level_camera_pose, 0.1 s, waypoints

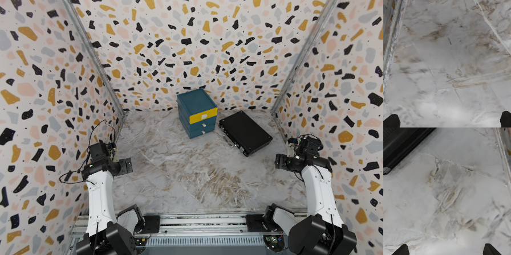R 444 710 355, 11 89 44, 97 -1 -24, 65. L -349 714 335, -12 89 44, 96 0 27, 88. Camera 877, 0 77 64, 100 1 0
R611678339511589544597499476065 L413678334488589544596500527088

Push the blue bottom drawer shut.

done
